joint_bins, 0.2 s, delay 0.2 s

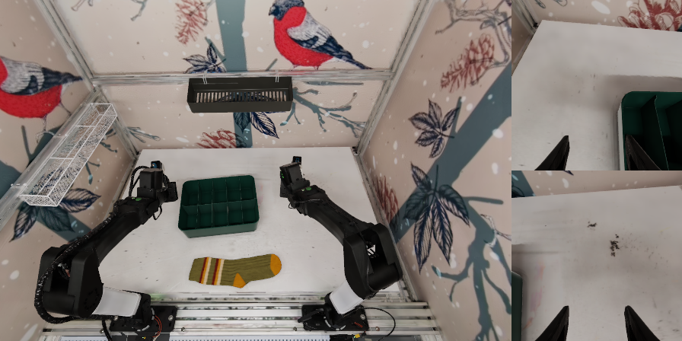R joints 22 91 63 -19 22 20, 419 -203 150, 72 -10 -68, -13 -99 1, 54. L joints -8 82 54 -14 -12 -10, 407 285 153, 75 11 -66, 14 -99 -1, 53. Camera -124 -67 888, 64 1 -77, 0 -100 -2

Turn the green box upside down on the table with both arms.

132 150 162 101 118 130 121 128 142 149 105 135 126 120
